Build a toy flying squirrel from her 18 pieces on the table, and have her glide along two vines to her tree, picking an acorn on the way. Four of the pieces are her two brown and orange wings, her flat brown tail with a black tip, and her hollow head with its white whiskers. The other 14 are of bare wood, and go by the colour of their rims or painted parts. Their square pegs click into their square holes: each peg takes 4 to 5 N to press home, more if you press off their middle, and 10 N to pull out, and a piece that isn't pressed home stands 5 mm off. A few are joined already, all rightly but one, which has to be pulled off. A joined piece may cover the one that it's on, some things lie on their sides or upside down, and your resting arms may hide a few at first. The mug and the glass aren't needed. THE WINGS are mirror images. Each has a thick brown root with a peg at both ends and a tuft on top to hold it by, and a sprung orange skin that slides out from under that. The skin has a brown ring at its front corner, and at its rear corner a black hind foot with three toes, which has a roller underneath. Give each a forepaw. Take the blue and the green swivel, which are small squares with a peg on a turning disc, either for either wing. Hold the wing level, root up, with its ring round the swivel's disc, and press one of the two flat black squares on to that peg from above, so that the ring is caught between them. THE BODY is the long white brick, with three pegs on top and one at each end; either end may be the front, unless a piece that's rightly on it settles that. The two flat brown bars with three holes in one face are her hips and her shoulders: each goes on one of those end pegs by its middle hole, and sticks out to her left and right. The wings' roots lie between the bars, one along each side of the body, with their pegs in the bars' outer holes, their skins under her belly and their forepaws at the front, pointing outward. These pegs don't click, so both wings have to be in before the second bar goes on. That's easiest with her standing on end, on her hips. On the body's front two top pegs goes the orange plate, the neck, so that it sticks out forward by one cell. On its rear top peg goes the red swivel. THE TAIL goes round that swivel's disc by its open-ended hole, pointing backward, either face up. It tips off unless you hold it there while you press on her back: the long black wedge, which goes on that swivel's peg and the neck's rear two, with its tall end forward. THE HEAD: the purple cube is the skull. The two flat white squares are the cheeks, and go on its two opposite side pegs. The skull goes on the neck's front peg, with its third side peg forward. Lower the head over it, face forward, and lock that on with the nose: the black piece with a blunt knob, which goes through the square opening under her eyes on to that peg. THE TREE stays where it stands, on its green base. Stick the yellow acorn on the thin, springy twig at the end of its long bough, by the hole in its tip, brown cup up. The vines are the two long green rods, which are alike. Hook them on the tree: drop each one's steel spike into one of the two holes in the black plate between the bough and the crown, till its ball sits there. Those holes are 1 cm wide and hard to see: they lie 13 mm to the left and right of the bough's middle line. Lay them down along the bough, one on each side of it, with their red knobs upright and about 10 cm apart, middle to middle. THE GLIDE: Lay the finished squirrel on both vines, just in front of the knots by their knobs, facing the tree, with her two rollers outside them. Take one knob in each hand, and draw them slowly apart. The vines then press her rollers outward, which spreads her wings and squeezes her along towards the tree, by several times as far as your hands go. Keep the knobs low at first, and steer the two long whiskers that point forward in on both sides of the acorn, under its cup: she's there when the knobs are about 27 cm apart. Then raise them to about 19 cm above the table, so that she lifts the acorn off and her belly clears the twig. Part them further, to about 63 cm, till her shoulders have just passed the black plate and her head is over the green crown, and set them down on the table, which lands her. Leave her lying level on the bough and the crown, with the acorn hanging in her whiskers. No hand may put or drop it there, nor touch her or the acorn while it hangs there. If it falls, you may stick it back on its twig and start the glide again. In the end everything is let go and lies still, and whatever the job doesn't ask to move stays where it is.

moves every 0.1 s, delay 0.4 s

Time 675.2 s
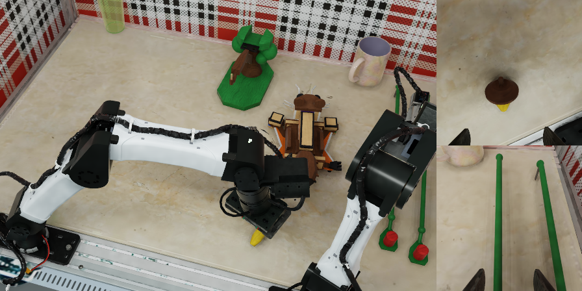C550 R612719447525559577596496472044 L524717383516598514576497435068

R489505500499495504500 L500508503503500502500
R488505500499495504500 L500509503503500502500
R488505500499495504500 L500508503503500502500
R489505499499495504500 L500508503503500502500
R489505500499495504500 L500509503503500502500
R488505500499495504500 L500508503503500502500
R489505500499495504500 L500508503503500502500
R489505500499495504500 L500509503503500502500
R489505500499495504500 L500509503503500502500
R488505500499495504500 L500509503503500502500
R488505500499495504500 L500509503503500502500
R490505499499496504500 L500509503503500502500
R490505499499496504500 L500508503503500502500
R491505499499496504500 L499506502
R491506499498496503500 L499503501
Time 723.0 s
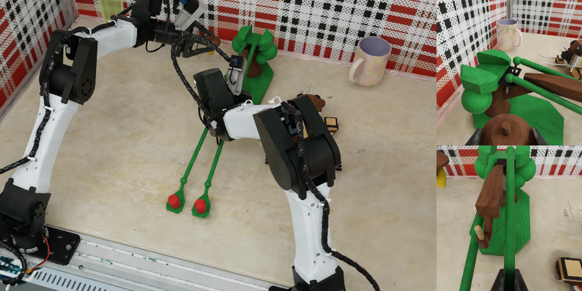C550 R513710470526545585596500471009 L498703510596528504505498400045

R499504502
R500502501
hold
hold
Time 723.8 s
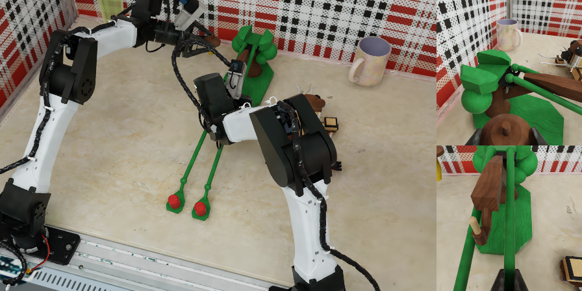C550 R513713470526544586596500471009 L498703510596528504505498400045

hold
R499502500
hold
hold
R499502500
R499502500
hold
hold
hold
R499501499499500499521
R499501499499500499521
R500501499499500499518
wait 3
R499496497
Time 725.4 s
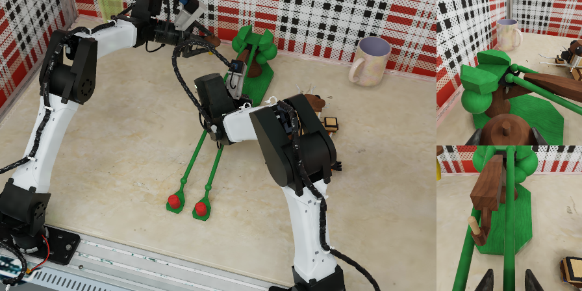C550 R513713470526545586596500471029 L498703510596528504505498400045

R498494495
R496485489 L500491493500497499490
R494476483 L500482485500493499490
R494464478502500501500 L499472470501487498490
R492453474504500502500 L501457463504481496490
R499455479511490503500 L505451458507477494490
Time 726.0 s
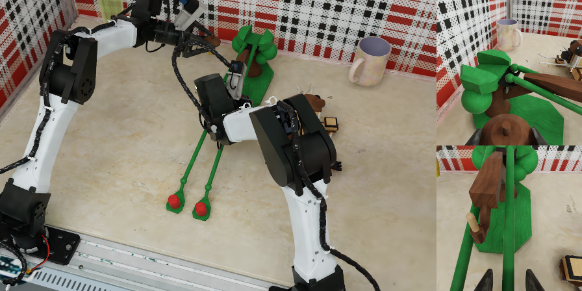C550 R513714470526546585596499471030 L498703510596528504505498400045

R507465484517480503500 L506450460508475493490
R509477489520470503500 L503456464508472492490
R506474500525466504500 L499463467506470493490
R497463507529463506500 L497465468504468493490
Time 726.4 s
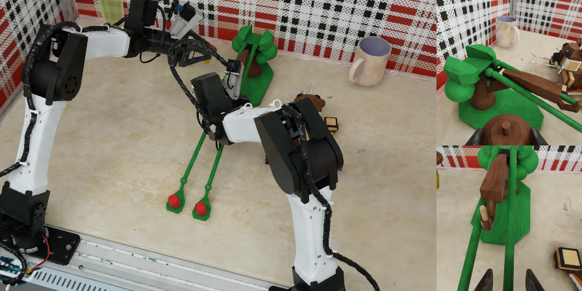C550 R511708465524546585597498474030 L496700497594530513516494401045

R489454507532461507500 L496464467504468493490
R486451505532461507500 L496470477504471493490
R486456501531462506500 L496478488503474494490
R486466497527465504500 L499495508502479495490
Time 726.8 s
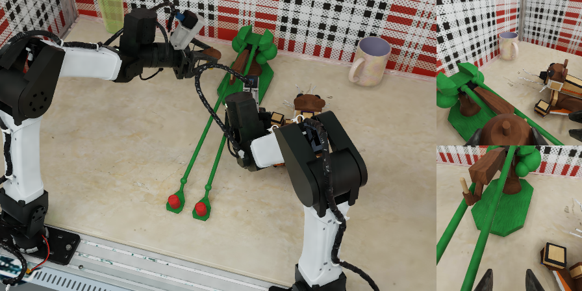C550 R520712459504541591600500496030 L499688478591526533535498406045

R486472494523469503500 L501510519500484497490
R485472493520474503500 L501514521500488498490
R486473493517479502500 L503516518500492499490
R487476493514486501500 L502510514500494498490
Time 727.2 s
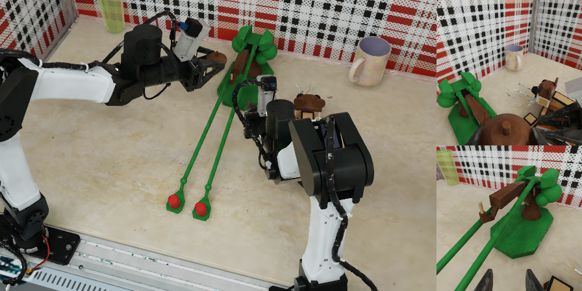C550 R523707461473520594596505526030 L502679465584520551552500414045

R490479495510491501500 L501502511501496497490
R492482497508495501500 L501499509501496497490
R495486499506497500500 L501500508501497498490
R496488499505498500500 L502501508501497498490
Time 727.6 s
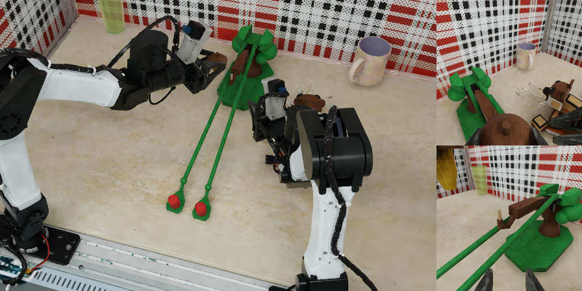C550 R522705460453508588588503547030 L502682468579521558559500419045

R497489500505498500500 L501501508501497498490
R497489500505498501500 L502501508501497498490
R497489500505499501500 L502501508501497498490
R498490500504499501500 L502501507501497498490
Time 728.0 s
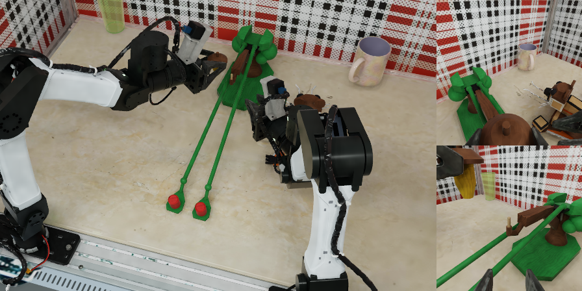C550 R520703459449504586586502551030 L502682469579521558559499420045

R498490500504499501500 L502501508501497498490
R498490500504499501500 L501501508501497498490
R498490500504499501500 L501501508501497498490
R498490500504499501500 L502501508501497498490
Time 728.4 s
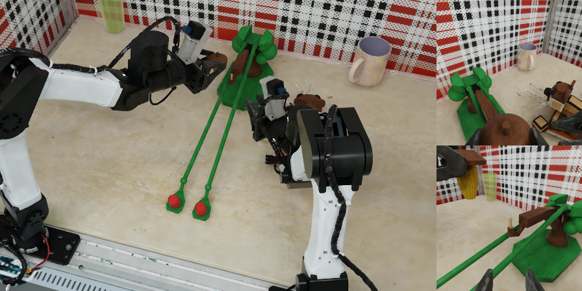C550 R520703459448503586586501552030 L502682469579521558559499420045

R498491500503499501500 L502501507501497498490
R498491500503499500500 L502501508501497498490
R498492500503499500500 L501501508501497498490
R499492500 L501501508501497498490
R499492501 L502501508501497498490
R499492501 L502501507501497498490
R499492501 L502501508501497498490
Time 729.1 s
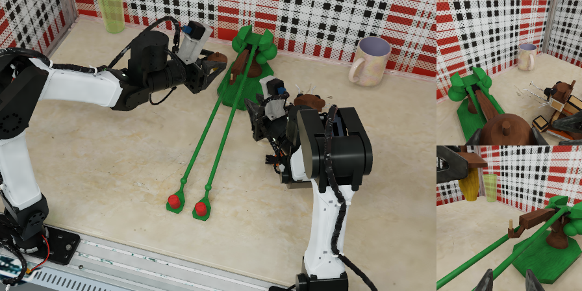C550 R520702459448502585585501552030 L502682469579521558559499420045

R499492501 L501501508501497498490
R499492501 L501501508501497498490
R499492501 L502501507501497498490
R499492501 L502501507501497498490
R499493501 L502501508501497498490
R500494501 L501501508501497498490
R500494501 L501501508501497498490
R500494501 L503501510501497498490
R500495501 L505502511501497498490
R500495501 L511503516501496498490
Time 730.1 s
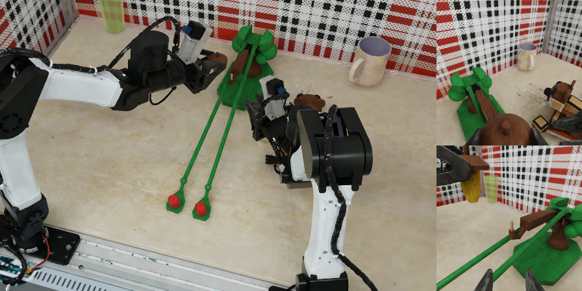C550 R520702459447502585585500553030 L502682469579521558559499420045

R500495501 L516502521502496497490
R500495501 L519500525502496497490
R500495501 L517500525502496497490
R500495501 L513499520502496497490
R500496501 L510501517502496497490
R500497500 L509504515502496497490
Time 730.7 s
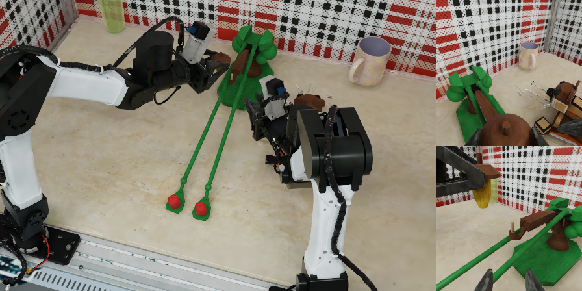C550 R520701459447501585585500553030 L505685471578522558560499420045

R500497500 L507503514502496497490
R500497500 L505504512502496497490
R500497500 L503504511502497497490
R500497500 L503503510502497496490
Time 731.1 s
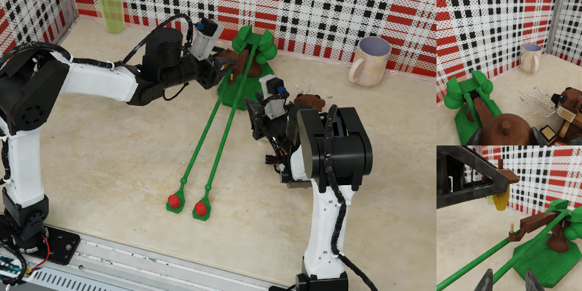C550 R520701459447501585585500553030 L508685475578521559560499420045

R500497500 L503507509502497497490
R500497500 L503509508501497497490
R500498500 L502509508501497498490
R500498500 L501510508501497498490
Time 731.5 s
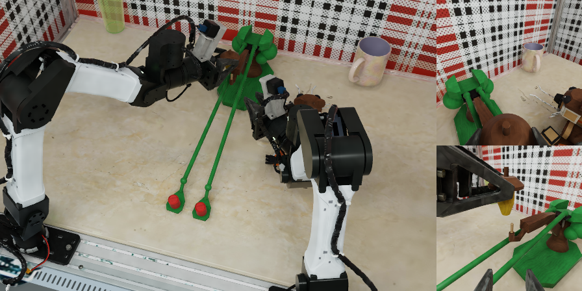C550 R520701459447501585585500553030 L509687477578521559561500421045

R500498500 L501509507500497498490
R500498500 L500508506500497498490
R500498500 L500508506500497499490
R500498500 L500509506500497499490
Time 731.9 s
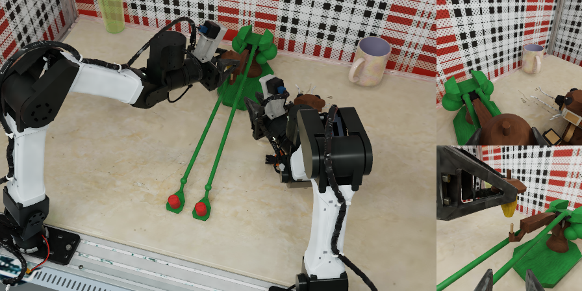C550 R520701459447501585585500553030 L510688477578519560561500421045

R500498500 L500509506500497499490
R500498500 L500509506500497499490
L500509506500497499490
L500509506500497499490
L499509505
L499506504
L499502502
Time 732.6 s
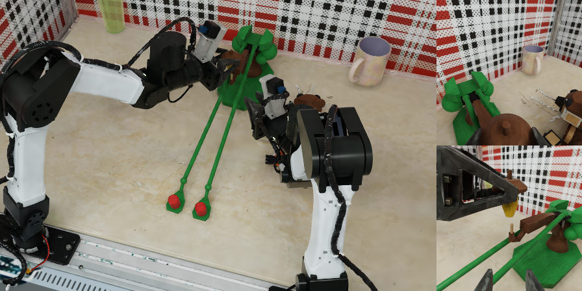C550 R520701459447501585585500553030 L510688477578518560561499421045

hold
hold
hold
L499502500
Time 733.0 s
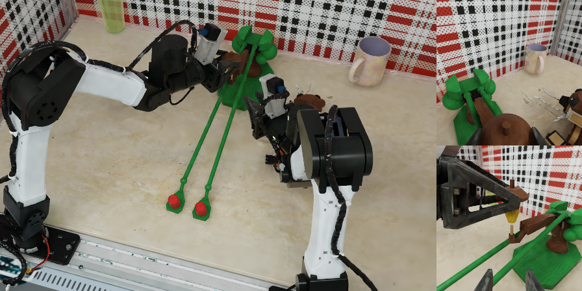C550 R520700459447500585585500553030 L510690479577518561562499422045

L499502500
L499503500
L500503500
L500505500
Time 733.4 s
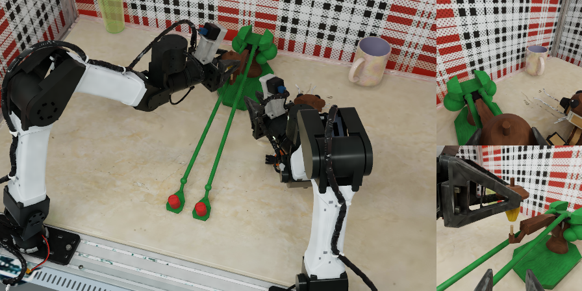C550 R520700459447500585585500553030 L510690479577517562563499422045

L500507499
L499508499
L499509499
L500507500
L500509499
L500510499
L499510499
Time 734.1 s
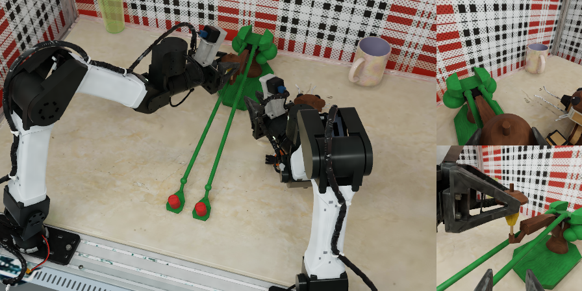C550 R520700459447500585585500553030 L510691479577518562563499422045

L499510500
L499510500498500503490
L499510499498500503490
L500510499498500503490
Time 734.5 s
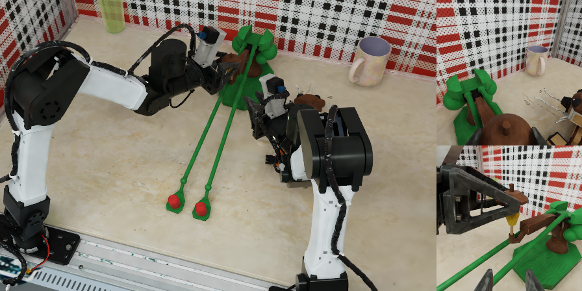C550 R520700459447500585585500553030 L510691479577515562563499422045

L500510499498500503490
L499510499498500503490
L499510500498500503490
L499510500498500503490
L499510499498500503490
L500510499498500503490
L499510499498500503490
L499510500498500503490
L499510499498500503490
L499510499498500503490
L499510499498500503490
L499510499498500503490
L499510499498500503490
L499510499498500503490
L499510499498500503490
L499510500498500502490
L499510500498500502490
L499509499498500502490
L500509499498500502490
L499509499498500502490
L499509500498500502490
L499509499498500502490
L499508499498500503490
L499508499498500503490
L499509499498500502490
L499509499498500502490
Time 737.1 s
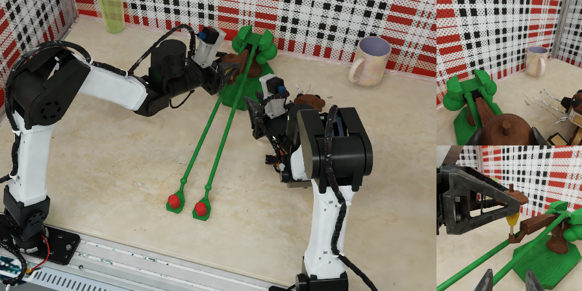C550 R520700459447500585585500553030 L510691479577515562563499422045

L499509499498500502490
L499508499498500503490
L499508499497500503490
L499508499497500503490
L499508499497500503490
L499508499498500503490
L499508499498500503490
L499508499498500503490
L499508499498500502490
L499508499498500502490
L499508499498500502490
L499508499498500502490
L499508499498500502490
L499508499498500502490
L499508499498500502490
L499508499498500502490
L499507499498500502490
L500507499498500502490
L499507499498500502490
L500507499498500502490
L499507499498500502490
L499507499498500502490
L500507499498500503490
L499507499498500503490
L499507499498500502490
L500507499498500502490
L499504499498500502490
L499501499498500502490
L499494499498500502490
L499486499498500502490
L499484499498500502490
L500481500
L501484500
L501487501
L501489501
L501491501
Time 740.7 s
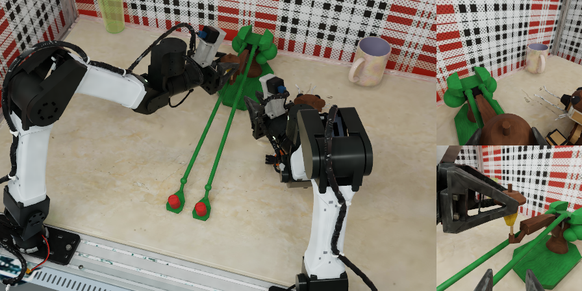C550 R520700459447500585585500553030 L509691478576518562563499422045

L501494501
L501495501
L501495501
L501496501
L501496501
L501496501
L502496501
L502496501
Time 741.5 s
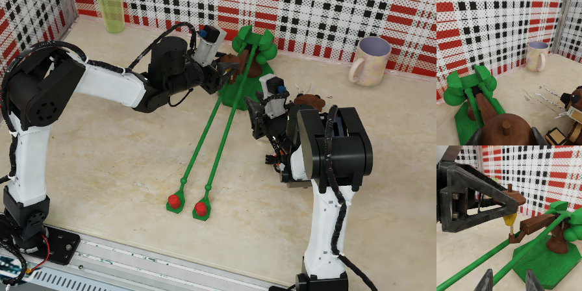C550 R520700459447500585585500553030 L509691478576520562563499423045

L502496501
L502496501
L502496501
L501497501
L501496501
L501497500
L501497500
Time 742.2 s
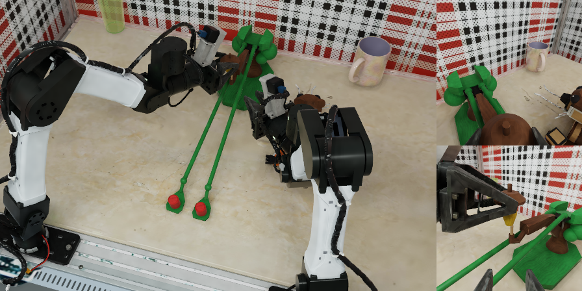C550 R520700459447500585585500553030 L509691478576519562563499423045

L501496500
L501497500
L501497500
L501497500
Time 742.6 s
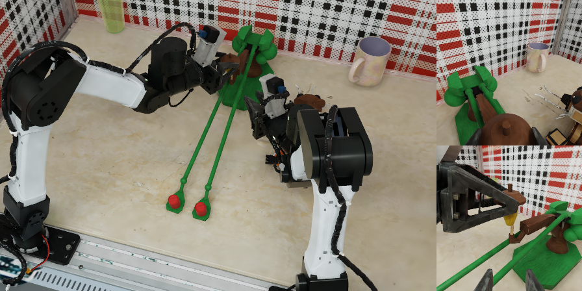C550 R520700459447500585585500553030 L509691479576519562563499423045

L501496500
L501496500
L501497500
L501497500
L501497500
L501497500
L501497500
L501496500
L501497500
L501497500
L501497500
L501498500
L501499500
L501502500
L501504500
L501506500
L501507499
L501508499
L501509498
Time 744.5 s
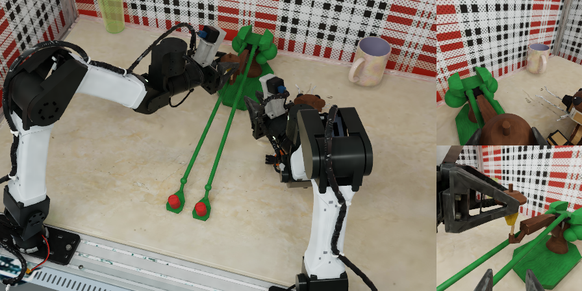C550 R520700459447500585585500553030 L510691479576517563564499423045

L501509498
L500508497498501502490
L500508497498502502490
L500508497498502502490
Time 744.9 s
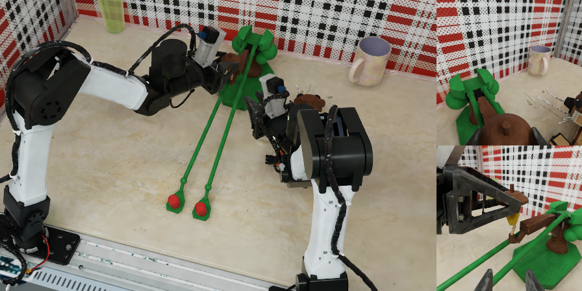C550 R520700459447500585585500553030 L510692480576515563564499423045

L500508497498502502490
L501508496498502502490
L501508496498502502490
L501508496498502502490
L500508497498502502490
L500508497498502502490
L500508497498501502490
L501508496498502502490
L500508497498502502490
L500508497498501502490
L501508497498501502490
L501508497498501502490
L500508497498501503490
L500508497498501502490
